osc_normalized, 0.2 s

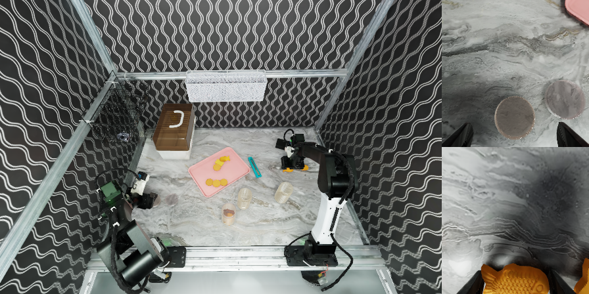R 433 -319 15, 21 0 -98, 0 -100 0, 59. L 248 396 95, 62 -17 -77, -27 -96 0, 76. Camera -120 53 893, 63 0 -78, -1 -100 -1

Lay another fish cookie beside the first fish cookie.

[-0.007, 0.000, 0.070, 0.002, -0.004, 0.000, -0.45, 0.000, 0.000, 0.000, 0.000, 0.000, 0.000, -0.63]
